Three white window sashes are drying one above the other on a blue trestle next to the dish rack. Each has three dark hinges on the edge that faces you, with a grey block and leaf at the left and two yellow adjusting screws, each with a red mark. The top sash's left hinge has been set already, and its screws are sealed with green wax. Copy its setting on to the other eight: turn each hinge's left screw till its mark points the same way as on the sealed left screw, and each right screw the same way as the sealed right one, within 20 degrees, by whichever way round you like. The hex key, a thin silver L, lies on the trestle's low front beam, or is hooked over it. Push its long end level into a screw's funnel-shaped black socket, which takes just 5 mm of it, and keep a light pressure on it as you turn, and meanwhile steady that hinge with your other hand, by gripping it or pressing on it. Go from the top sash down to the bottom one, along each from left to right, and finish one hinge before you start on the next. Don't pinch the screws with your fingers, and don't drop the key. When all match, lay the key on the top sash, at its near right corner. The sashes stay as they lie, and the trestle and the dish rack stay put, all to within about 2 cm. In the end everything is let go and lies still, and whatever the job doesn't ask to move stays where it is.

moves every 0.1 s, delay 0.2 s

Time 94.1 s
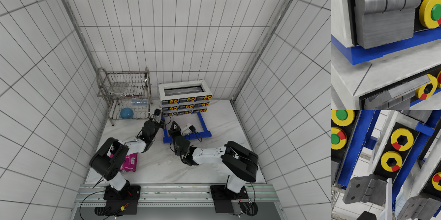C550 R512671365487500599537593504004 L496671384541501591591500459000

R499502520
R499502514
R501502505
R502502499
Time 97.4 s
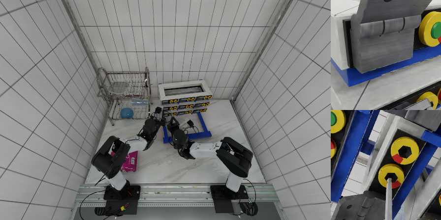C550 R511671374487501599539592505004 L498669387541499591591500459000

R502500508499497500497 L498507512
R500500507499497500497 L495507513
R499499506 L492507513
R499499505 L491507513
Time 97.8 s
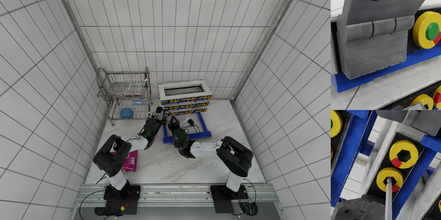C550 R511671376485501599539592505004 L499669388543499590590500457000

R499499505 L490507513498497501500
R499499505 L490507513498497501500
R499499505 L490507513498496501500
R499499505 L490507513498496501500
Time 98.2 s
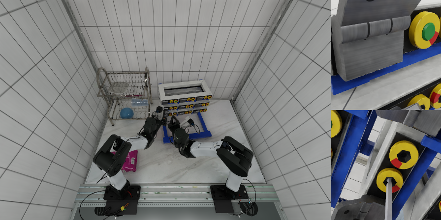C550 R511671376485501599539592505004 L500669388545499589589500455000

R499499505 L490507513498495501500
R499499505 L490507513498495501500
R499499505 L490506513498495501500
R500499504501499493497 L490507513498495501500
R500499503502499485497 L490507513498495501500
R500500503505499464497 L490507513498495501500
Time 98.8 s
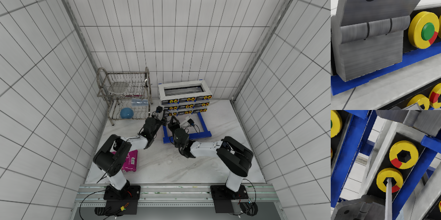C550 R511671376485501599539592505004 L500669388546499589589500454000

R500499503508499446497 L490507513498495501500
R500499503510499432497 L490507513498495501500
R500499503512499425497 L490507513498496501500
R501499503512499422497 L490507513498495501500
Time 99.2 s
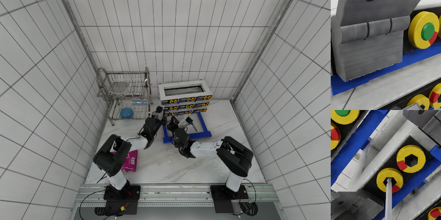C550 R511671376485501599567573509004 L500669388546499589589500454000

R501499503512499420497 L490507513498495501500
R501499503511499431497 L489507513498495501500
R501499503509498442497 L490507513498495501500
R501499498506498462497 L490507513498495501500
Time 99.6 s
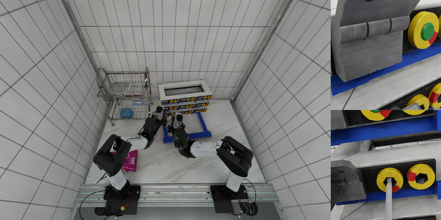C550 R512671376486501599598517514004 L500669388546499589589500454000

R502499493503498478497 L490507513498495501500
R505499486502499490497 L490507513498495501500
R507500479501499495497 L490507513498495501500
R513500480501501495497 L490506513498495501500
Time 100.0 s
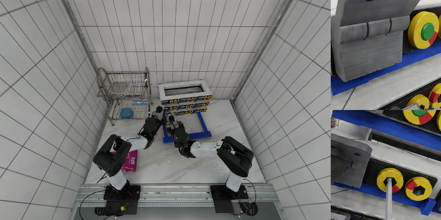C550 R512671376486501599594470514004 L500669388546499589589500454000

R515498482502502494497 L489507513498495501500
R517497490502503492497 L490507513498495501500
R517497496503503491497 L490506513498495501500
R512498500503502490497 L490507513498495501500
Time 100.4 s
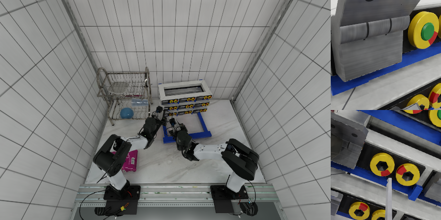C550 R515672372486502599591462514004 L500669388546499589589500454000

R508499501503502490497 L489506513498495501500
R506499503503501490497 L490506513498495501500
R503498504503500490497 L490507513498495501500
R502498506503500490497 L489507513498495501500
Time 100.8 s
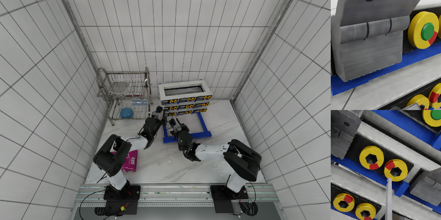C550 R518672372488502599586450512004 L500669388546499589589500454000

R500498506503499490497 L489507513498495501500
R498498506503498490497 L490507513498495501500
R496498506503498490497 L490507513498495501500
R496498506502498494497 L490507513498495501500
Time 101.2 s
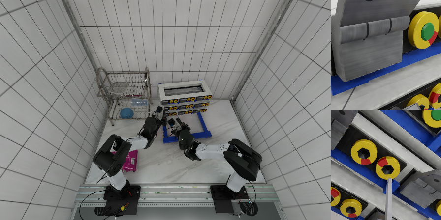C550 R520672374489502599580440510004 L500669388546499589589500454000

R495499505502498497497 L490507513498495501500
R495500504 L490507513498495501500
R495501503 L490506513498495501500
R495501503 L489507513498495501500
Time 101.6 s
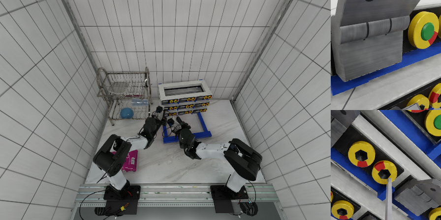C550 R520671375489502599573433510004 L500669388546499589589500454000

R496500502 L489507513498495501500
R496500502501499503497 L490507513498495501500
R497500501501499503497 L490507513498495501500
R498498501501500503497 L490507513498495501500
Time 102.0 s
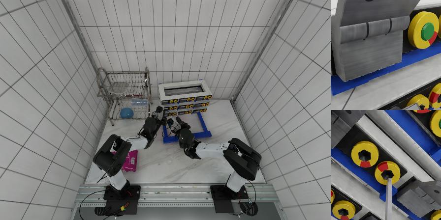C550 R520671375488502599572432510004 L500669388546499589589500454000

R499497501501500503497 L489507513498495501500
R499497500 L489507513498495501500
L490507513498495501500
L490507513498495501500
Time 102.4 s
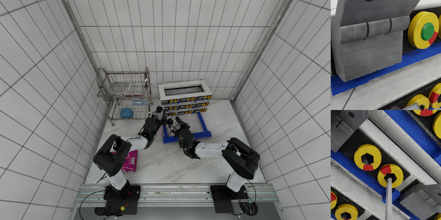C550 R519671376487501599573433510004 L500669388546499589589500454000

L489507513498495501500
L489506513498495501500
R500501503500499498497 L490506513498495501500
R500501506500497497497 L490507513498495501500
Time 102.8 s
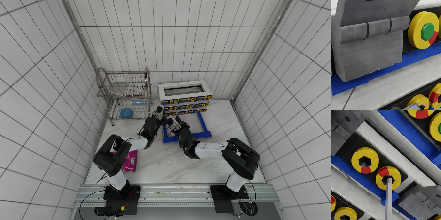C550 R519671376487501599574434510004 L500669388546499589589500454000

R500501506500497497497 L490507513498495501500
R499500506500498497497 L489507513498495501500
R498499505500498497497 L489507513498495501500
R499499504 L490507513498495501500
R499499503 L490507513498495501500
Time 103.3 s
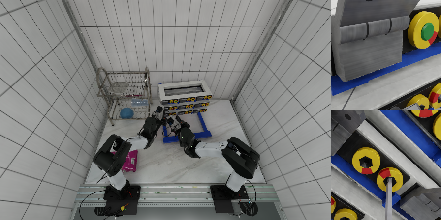C550 R519671377486501599574433511004 L500669388546499589589500454000

R499499503 L489507513498495501500
R499499503 L489507513498495501500
R499499503 L489507513498495501500
R499499503 L489507513498495501500
R499499503 L490507513498495501500
R499499503 L490506513498495501500
R498499503497499519497 L489507513498495501500
R498499503493499541497 L489507513498495501500
R498499503490499559497 L489507513498495501500
R498499503489499569497 L489507513498495501500
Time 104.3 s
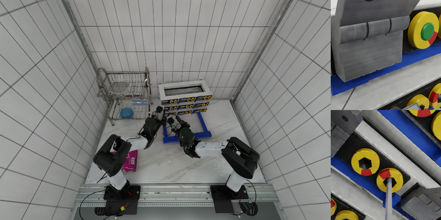C550 R519671377486501599579440512004 L500669388546499589589500454000

R498499503488499573497 L490507513498495501500
R498499503488499575497 L489507513498495501500
R498499503488499576497 L489507513498495501500
R498499503488499577497 L489507513498495501500
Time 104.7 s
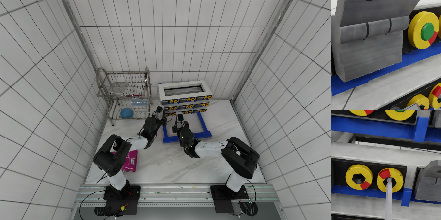C550 R519671377485501599598491515004 L500669388546499589589500454000

R498499503488499577497 L490507513498495501500
R498498503487499578497 L490507513498495501500
R498498503489499567497 L489507513498495501500
R498499503491500556497 L489506512498495501500
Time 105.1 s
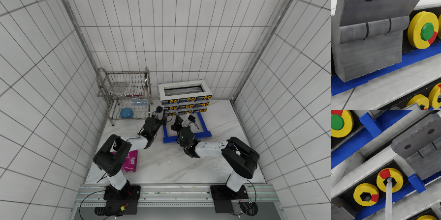C550 R519671377485501599578561511004 L500669388546499589589500454000

R498499503494500536497 L488506512498494501500
R498499503496500520497 L488506512498494501500
R498499503498500509497 L488507512498494501500
R498499503499500504497 L488506512498494501500
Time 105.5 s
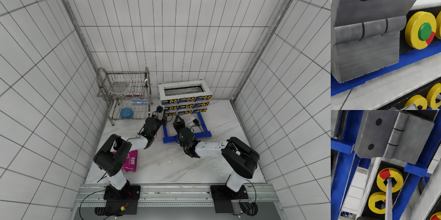C550 R518671377484501599528596503004 L501669388547499588588500453000

R498499503 L488506512498494501500
R499499503 L488506512498494501500
R498499503 L488506512498494501500
R498499503 L488506512498494501500
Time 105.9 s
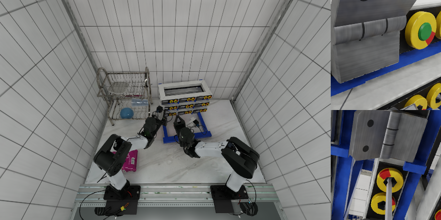C550 R518671377484501599521598502004 L501669388547499588588500453000

R499499497 L493507507498494501500
R500499492 L497508501498494501500
R504499484 L500508492498494501500
R508499477 L503508483498495501500
R518500475501501490497 L512508479498497501500
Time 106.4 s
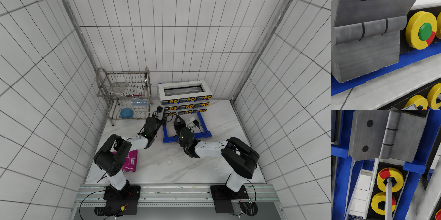C550 R518671377485501599520598502004 L500669388545499589589500455000

R528499478502503483497 L523505476498500501500
R538499487503505477497 L534499482500502500500
R543500493503506474497 L538498489
R533501497502505479497 L527499496
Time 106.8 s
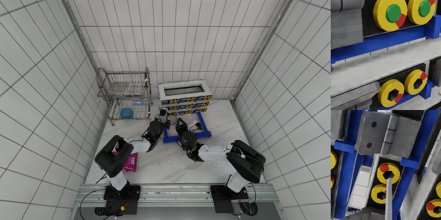C550 R521671372484501599524597503004 L504672384543501590590500457000

R521502497503503465497 L515506500
R509504496504501450497 L503511500497500502500
R516505498504501449497 L513510502498501502500
R523505499503502457497 L524509502498502502500
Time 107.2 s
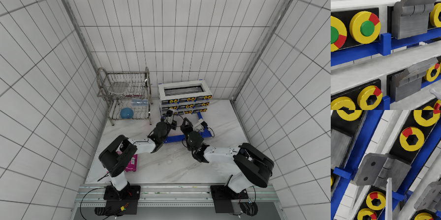C550 R531670372489500599547588505004 L514669381544498590590499456000

R524504500502502469497 L525509502498502502500
R521502502502502473497 L524511501497503503500
R516502503501501473497 L520511502497502503500
R511503503501500471497 L515511506497501503500
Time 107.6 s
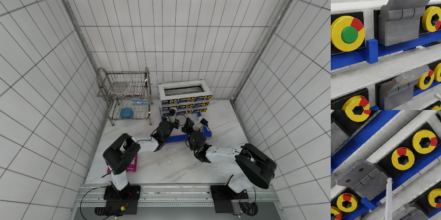C550 R536670373492501600575565506004 L519669383545498589589499455000

R508504503501500470497 L512513506497502503500
R504504503501498470497 L508513506497502503500
R503504504501497470497 L507513506497502503500
R503504505501496470497 L507512504497502503500
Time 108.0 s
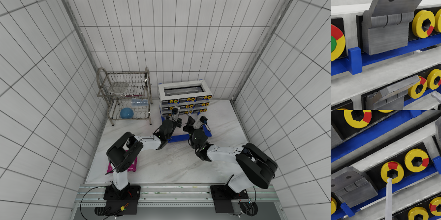C550 R539670375494500600588546506004 L522668385545498589589499455000

R502504506502496470497 L505512504497502503500
R500504505502496470497 L504512503497502503500
R499504504502496470497 L504512503497502503500
R499502503501496477497 L504512502497502503500
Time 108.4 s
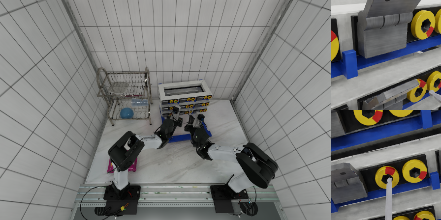C550 R540670377492500600596526508004 L523668386545498589589499455000

R499501503501497485497 L504512501497502503500
R499501502500498490497 L504512500497502503500
R499501502500498493497 L504512500497502503500
R499502501500499495497 L504512500498502503500
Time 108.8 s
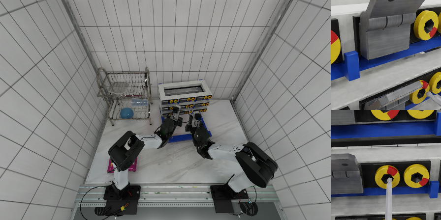C550 R540671378489501599599505511004 L523668387544498590590499456000

R500503501499499496497 L503510500498502502500
R500502500499499496497 L503507500
R500501500500499496497 L501503499
R501501500500500497497 L501500499
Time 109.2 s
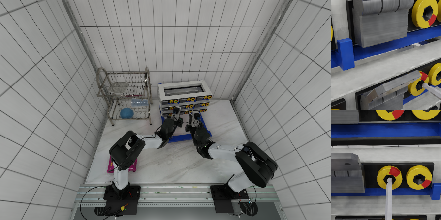C550 R540671379488501599599503512004 L524671387545501589589500455000

hold
hold
L502500507
L505499513
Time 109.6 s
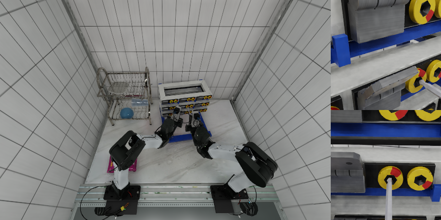C550 R540671379487501599599501513004 L524672387546501589589500454000

L505499512
L505500512
L506501510
L506501509
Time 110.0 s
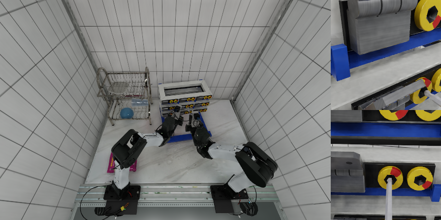C550 R540671379487501599599500513004 L525671390546501589589500454000

R501501502500498498497 L501502508
R502500504500497497497 L497501507
R501500506500495496497 L496500509
R499500504500495496497 L497499508
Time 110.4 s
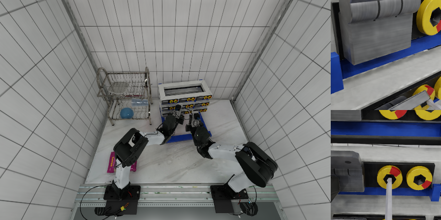C550 R540671379487501599599499513004 L527672393546501589589500454000

R498500504500495497497 L494499508
R497500505500496498497 L491499510
R497500506500496499497 L489499510
R497500505500496500497 L489499510500497500500
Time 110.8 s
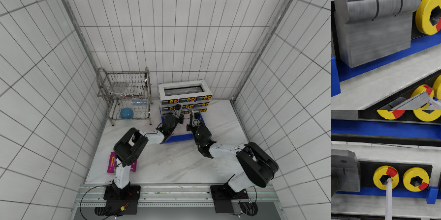C550 R541671380486502599599497514004 L527672393549501587587500451000

R497500505500497500497 L489499509500496500500
R496500504 L489499509500495500500
R496499503 L489499509500495500500
R498500502 L489499509500495500500
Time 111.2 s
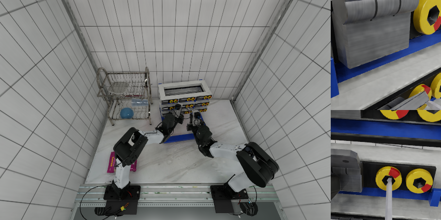C550 R541671381483502598598496517004 L528672393551502586586500449000

L489499509500495500500
L489499509500495500500
L489499509500495500500
R499499500499500508497 L489499509500495500500
R499499500498500516497 L489499509500495500500
R499500500494500536497 L489499509500495500500
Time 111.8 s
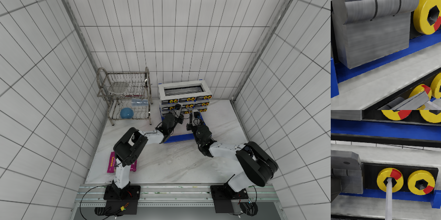C550 R540671381483502598598496517004 L528672393551502586586500449000

R499500500491500554497 L489499509500495500500
R499499500488500567497 L489499509500495500500
R499499500487500573497 L489499509500495500500
R499499500486500577497 L489499509500495500500
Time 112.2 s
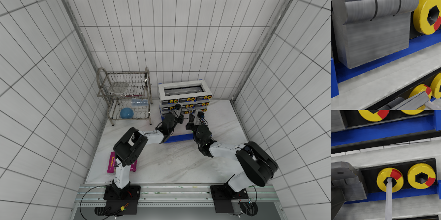C550 R540671381482502598596520517004 L528672393551502586586500449000

R499499500486500578497 L489499509500495500500
R499499500486500579497 L489499509500495500500
R499499500486501579497 L489499509500495500500
R499499500487500568497 L489499509500495500500
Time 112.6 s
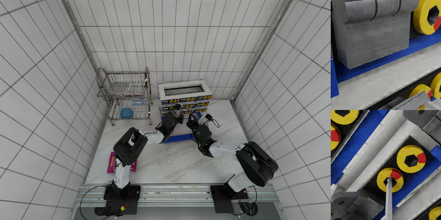C550 R540671381482502598552585508004 L528672393551502586586500449000

R499499500489500558497 L489499509500495500500
R499499496493500538497 L489499509500495500500
R500499492496500523497 L489499509500495500500
R503499485498502512497 L489499509500495500500
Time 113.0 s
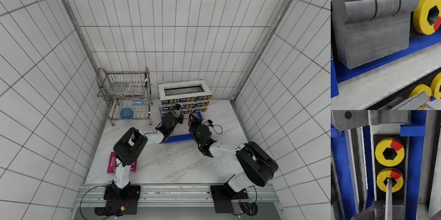C550 R540671381481501598492600497004 L528672393551502586586500449000

R506499478499503507497 L489499509500495500500
R510500477499506503497 L489499509500495500500
R514502481499510501497 L489499509500495500500
R517505490499512499497 L489499509500495500500
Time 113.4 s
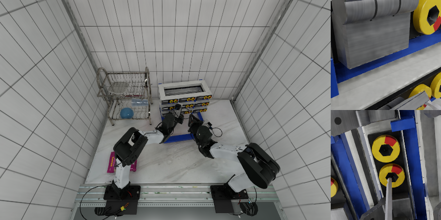C550 R540670379482501598479598495004 L528672393551502586586500449000

R517509495498512498497 L489499509500495500500
R513509497498510497497 L489499509500495500500
R508508499498507496497 L489499509500495500500
R504508501498503496497 L489499509500495500500
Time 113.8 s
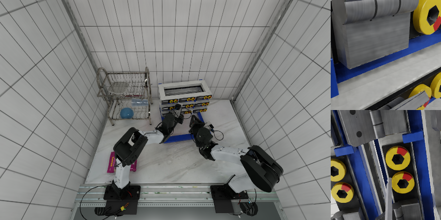C550 R544669377491500600477597498004 L528672393551502586586500449000

R502508503498500495497 L489499509500494500500
R502506505499499495497 L489499509500494500500
R501505506499497495497 L489499509500494500500
R499504506499497495497 L489499509500495500500
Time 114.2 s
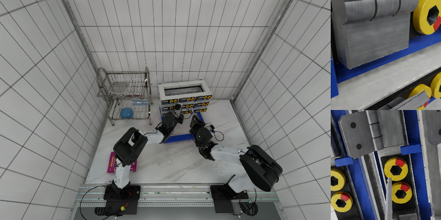C550 R545670377494500600478598499004 L528672393551502586586500449000

R498502505500496496497 L489499509500495500500
R497502504500497497497 L489499509500494500500
R497503503500497497497 L489499509500494500500
R497502502 L489499509500494500500
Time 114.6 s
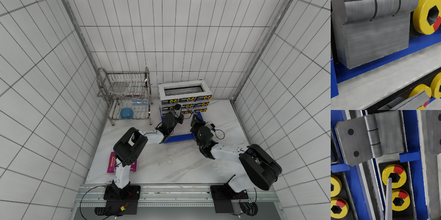C550 R546670379492501600481598498004 L528672393551502586586500449000

R498500502 L489499509500494500500
R498499501 L489499509500495500500
L489499509500494500500
L489499509500494500500
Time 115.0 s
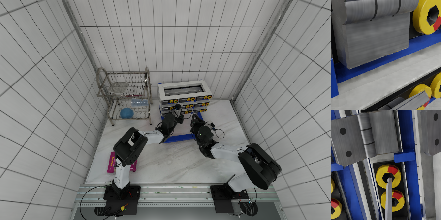C550 R546671380491502600483598497004 L528672393551502586586500449000

L489499509500494500500
L489499509500494500500
L489499509500494500500
L489499509500494500500
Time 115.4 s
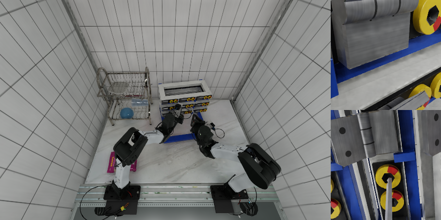C550 R546671380490502600483599497004 L528672393551502586586500449000

L489499509500494500500
L489499509500494500500
L489499509500494500500
R501499503500498499497 L489499509500494500500
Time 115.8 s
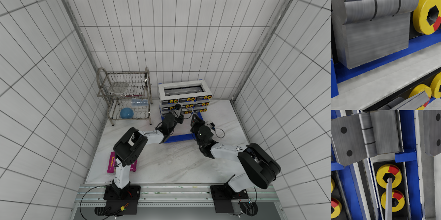C550 R546671380490501600484599497004 L528672393551502586586500449000

R502500506500495498497 L489499509500494500500
R501500506500495497497 L489499509500494500500
R500501506500496498497 L489499509500494500500
R498500504500497499497 L489499509500494500500
